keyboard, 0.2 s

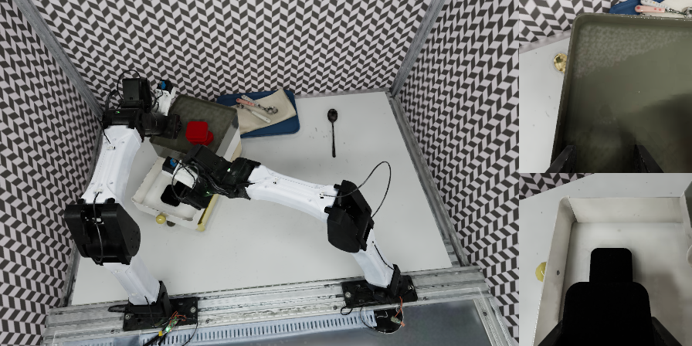R -211 771 384, -67 72 19, 30 3 95, 57. L -268 720 576, 16 79 59, 96 1 -27, 43. Camera 942, -1 87 49, 100 2 0

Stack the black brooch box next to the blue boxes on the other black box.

R> a8 f8 w3 x41
